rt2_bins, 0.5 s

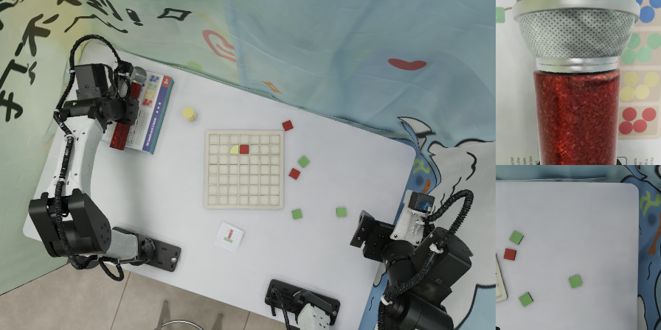R 277 -269 308, 48 2 -88, 4 -100 0, 94. L 360 379 57, 27 1 -96, 4 -100 0, 35. Camera 272 18 1034, 4 1 -100, 31 -95 0

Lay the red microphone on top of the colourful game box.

0 128 128 128 128 128 128 0 128 128 128 128 127 128 104
